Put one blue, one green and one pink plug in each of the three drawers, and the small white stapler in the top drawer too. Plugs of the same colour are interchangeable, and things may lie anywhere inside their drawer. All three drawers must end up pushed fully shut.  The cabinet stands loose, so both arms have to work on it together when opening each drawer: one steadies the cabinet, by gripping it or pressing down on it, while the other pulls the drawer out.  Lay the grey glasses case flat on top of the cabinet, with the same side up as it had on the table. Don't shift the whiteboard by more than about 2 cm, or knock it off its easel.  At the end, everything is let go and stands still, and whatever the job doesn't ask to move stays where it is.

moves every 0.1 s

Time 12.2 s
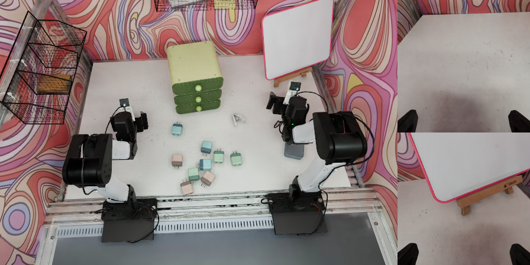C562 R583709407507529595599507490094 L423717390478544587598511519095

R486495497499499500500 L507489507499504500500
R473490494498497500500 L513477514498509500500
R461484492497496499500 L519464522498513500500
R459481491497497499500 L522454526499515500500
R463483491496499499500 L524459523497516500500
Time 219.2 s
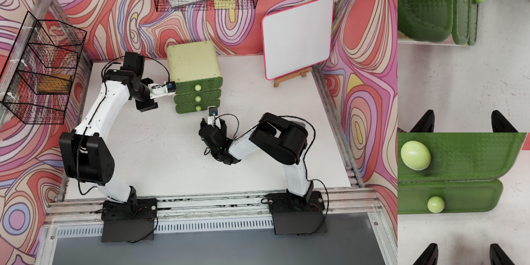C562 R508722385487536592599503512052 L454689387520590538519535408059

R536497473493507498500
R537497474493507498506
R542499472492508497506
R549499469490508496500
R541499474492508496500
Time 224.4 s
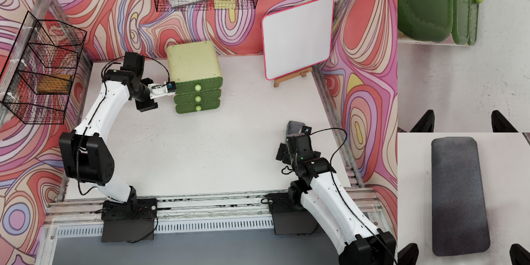C562 R590723347528577557594491466094 L454689387520590538519535408059

R503513517
R500506520505497501500
R499502520506497501500
R499500518505498501500
R500500516505499501500
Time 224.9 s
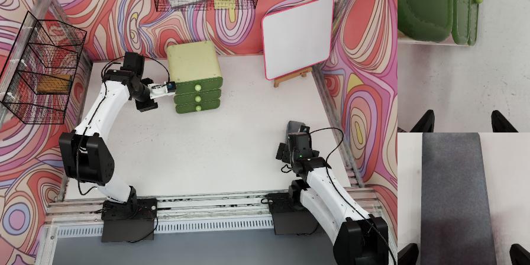C562 R592728350528577557594490467094 L454689387520590538519535408059

R500501514505499501500
R501502513505499502500
R501502512504499502500
R500500511504499502500
R498498510504499501500
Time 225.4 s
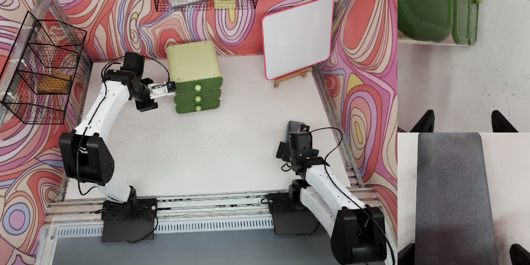C562 R593730352528577557594491467094 L454689387520590538519535408059

R497496508504499501500
R498497507503499501500
R499497505
R499497505
R498498504
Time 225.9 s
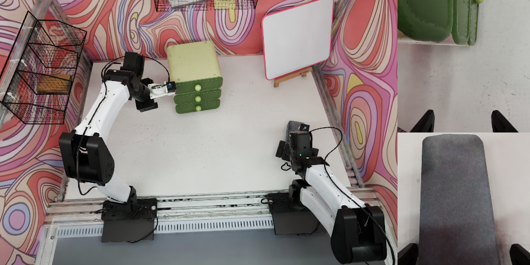C562 R592730354527576559594491467094 L454689387520590538519535408059

R499498503
R499499502
hold
hold
R500500500500500500460
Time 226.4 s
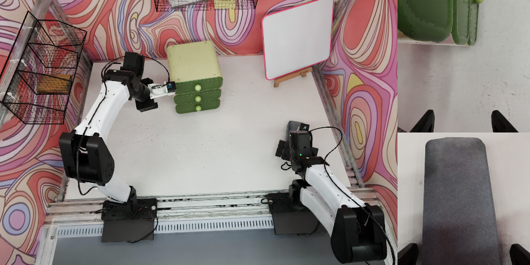C562 R592729354527576560594492468085 L454689387520590538519535408059

R500499500500501500460
R500500500500501500479
R501499500500501500483
R501499500500501500483
R501500500500501500483
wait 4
R498480503500499500490
R494461506500497500490
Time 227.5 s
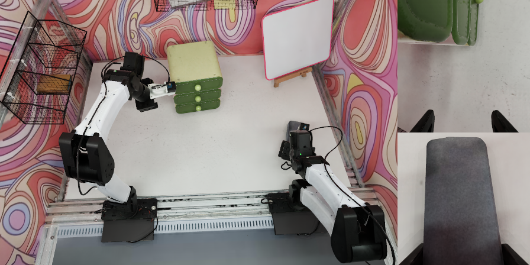C562 R592729354526576559594493467072 L454689387520590538519535408059

R483444516500492500490
R472437525501487501490
R464441529500484501490
R462449527497483500490
R459452528497482501490
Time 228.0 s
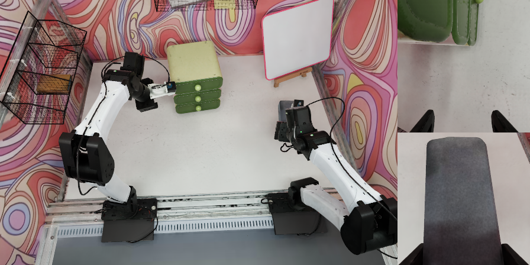C562 R580705365516576563598493484072 L454689387520590538519535408059

R457450530498482501490
R455449531500481502490
R453449532501480502490
R451452531500479501490
R450453531500478501490
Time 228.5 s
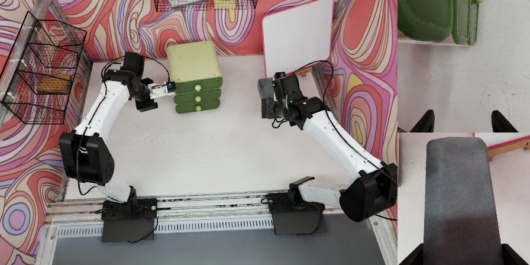C562 R562686379501578563600494506072 L454689387520590538519535408059

R448454532500478501490
R447455531501478501490
R451462527501479501490
R456469521501481501490
R461474518500483501490
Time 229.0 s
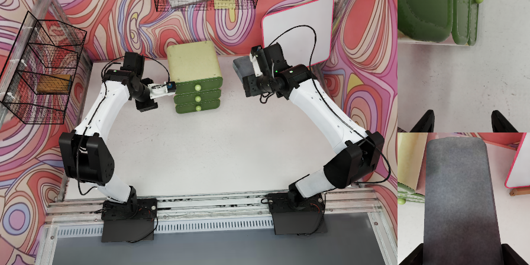C562 R544671392487577562596494528072 L454689387520590538519535408059

R472481511500486501490
R470482513501486501490
R466483514501485500490
R459479519502483501490
R465482515502485501490
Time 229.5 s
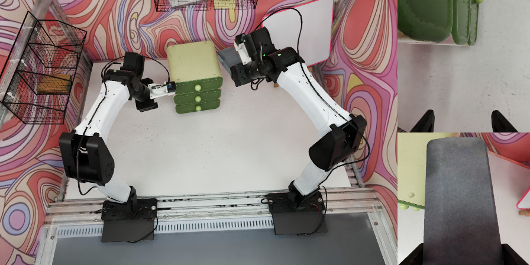C562 R533666400479578559591494541072 L454689387520590538519535408059

R466486513502485501490
R464489514501484501490
R457488519502483501490
R463491515501485501490
R464496512501484501490
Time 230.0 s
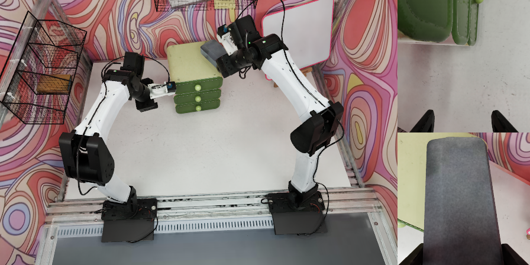C562 R521665407472578556585493552072 L454689387520590538519535408059

R464498511501484501490
R462498514502483502490
R463499512502484502490
R471505506502487502490
R478506501502489502490
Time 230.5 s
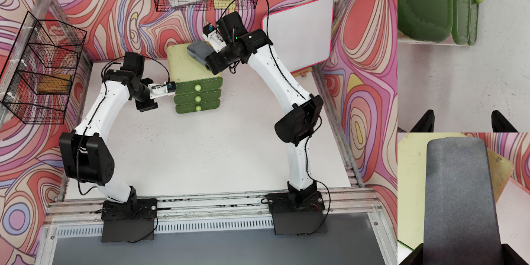C562 R511668413466578552577492563072 L454689387520590538519535408059

R483506500502491502490
R484504502503492503490
R484502503504493503490
R484504502503493503490
R484503501503493503490
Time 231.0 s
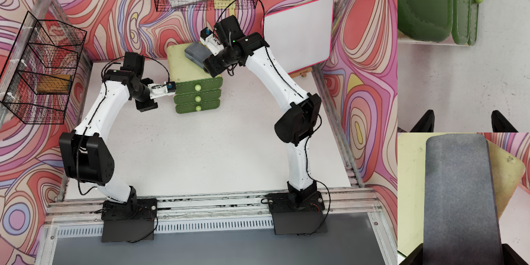C562 R509672414464578551575492566071 L454689387520590538519535408059

R485504500502494503490
R485504499502494503490
R487502498501494503490
R488501497501494502490
R489501496501495502490
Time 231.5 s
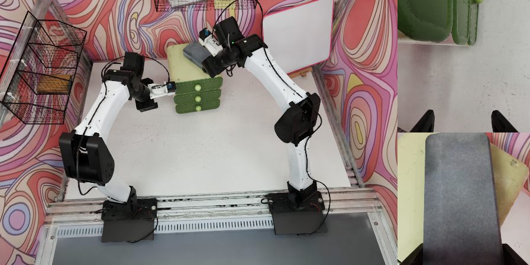C562 R508673415463577551574492567071 L454689387520590538519535408059

R489501496501495502490
R489501496501495502490
R489501496501495502490
R490501496500495501490
R492501495499496501490
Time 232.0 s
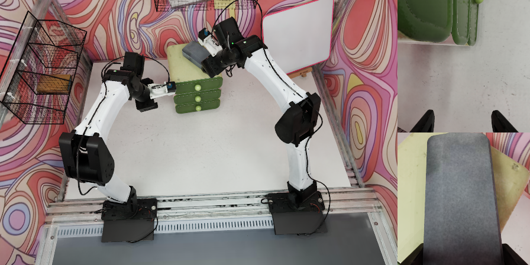C562 R506673415461576551573491568071 L454689387520590538519535408059

R493501495499496501490
R496501498
hold
R502500501
R503500502
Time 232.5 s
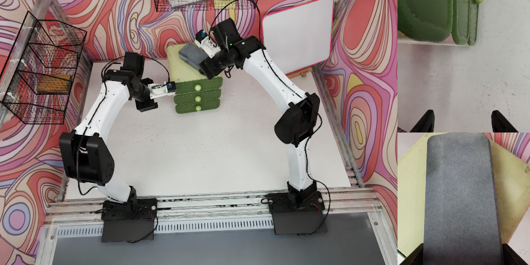C562 R504673414458576549570493571071 L454689387520590538519535408059

R503500502
R503500502
R502500502
R502500501
hold
R501500501500501500525
R501500501500501500525
R501500501500501500518
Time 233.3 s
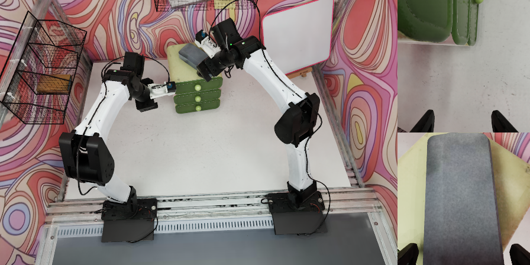C562 R504673413458576549570493571094 L454689387520590538519535408059

hold
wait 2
R504487497
R506475493
R514465486
R521464478499500500500
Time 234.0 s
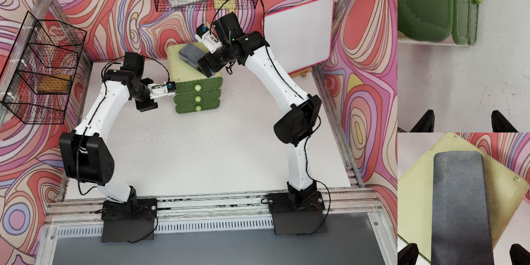C562 R505666413457575551570492571094 L454689387520590538519535408059

R531483470495500498500
R536490466495499498500
R535492466496498499500
R522490476
R512495482501497502500
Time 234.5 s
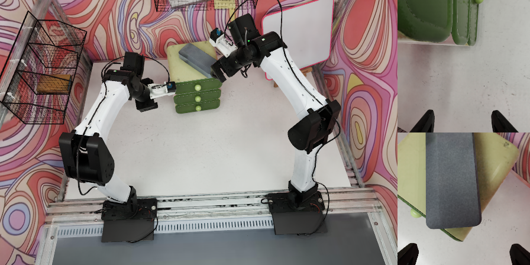C562 R517666405461579547571494570094 L454689387520590538519535408059

R507502485502498502500
R508505485503498502500
R506496489505498503500
R505489493507499503500
R504487495507499503500
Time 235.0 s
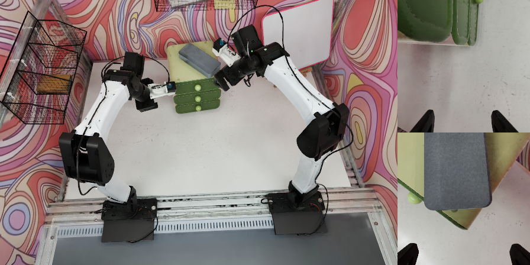C562 R519672400461580546571495570094 L454689387520590538519535408059

R504490494506499503500
R505493494505499502500
R506494493505499502500
R505491495505499502500
R504488496505499502500
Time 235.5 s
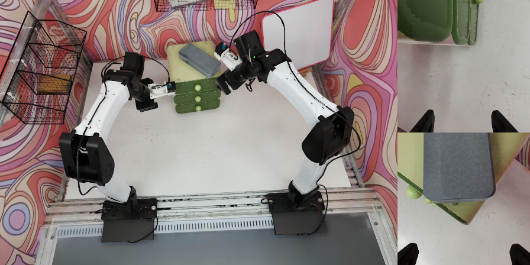C562 R521674399460579547571494570094 L454689387520590538519535408059

R502485498504499502500
R502487497504499501500
R503488497503499501500
R503488497503499501500
R503489497
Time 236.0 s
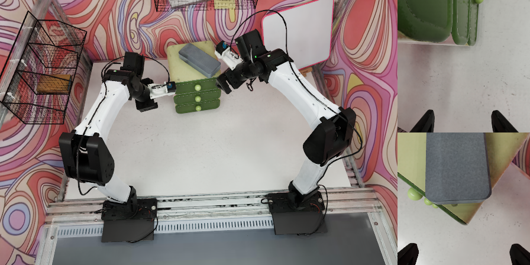C562 R521672399459577549571493570094 L454689387520590538519535408059

R502493497
R500498498
R499502499
R499504500
R499503500
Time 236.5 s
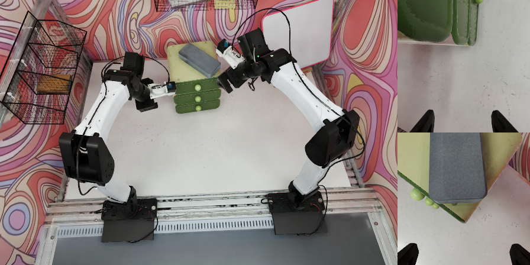C562 R522670399459576550571492570094 L454689387520590538519535408059

R499503500
R499503500
R499503500
R499503500
R500503500
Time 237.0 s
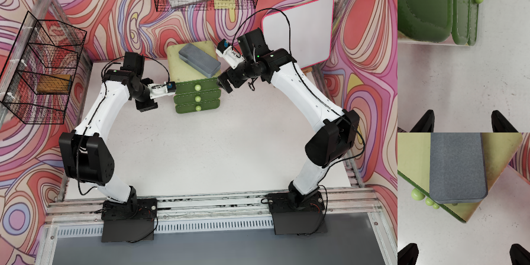C562 R521670398458576550570492570094 L454689387520590538519535408059

R500503500
R500503500
R500502500
R500502500
hold
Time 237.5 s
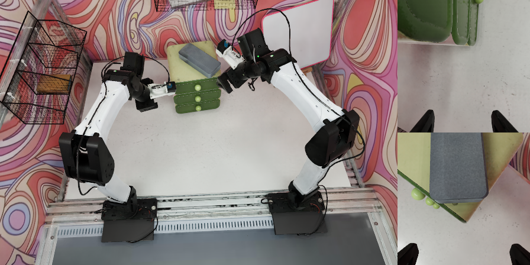C562 R521670398458576550570492571094 L454689387520590538519535408059

done
